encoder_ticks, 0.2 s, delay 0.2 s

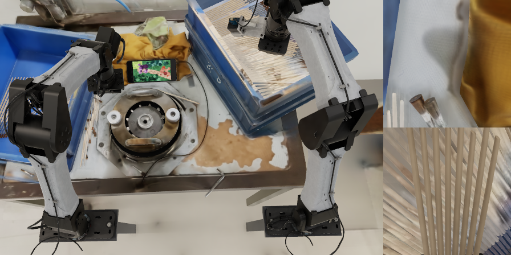R joints 15 123 133 -87 12 -59, 441 -223 209, 27 -14 -95, 92 -27 30, 40. L joints -12 122 89 -53 -9 -18, 410 252 16, 9 14 -99, 12 -98 -13, 34. Camera -28 0 877, 34 -1 -94, -2 -100 0
2224,3443,3559,1058,2182,1373,40,1915,3441,3060,1443,1946,1840,34

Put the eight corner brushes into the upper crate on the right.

2227,3442,3554,1052,2188,1373,36,1915,3443,3056,1461,1957,1844,34
